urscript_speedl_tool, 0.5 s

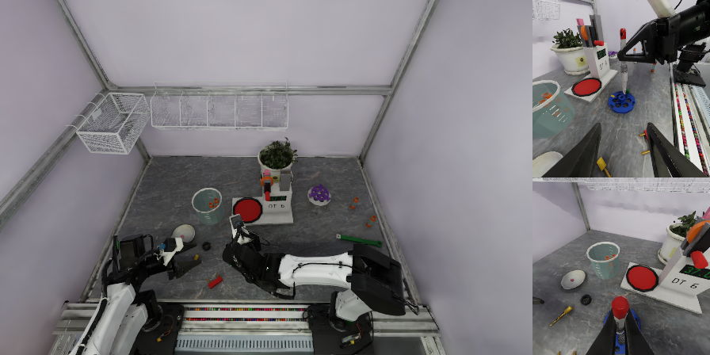R -96 707 359, -37 36 86, 92 1 39, 11. L -236 751 298, 89 26 38, 39 1 -92, 57. Camera 886, 0 77 64, 100 0 0

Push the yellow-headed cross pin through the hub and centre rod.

speedl(in_tool([-0.016, 0.007, 0.018, 0.02, 0.07, -0.01]), a=5) # right
rq_move(255) # right
speedl(in_tool([0.001, -0.002, -0.001, 0.01, 0.00, 0.00]), a=5) # left
rq_move(95) # left
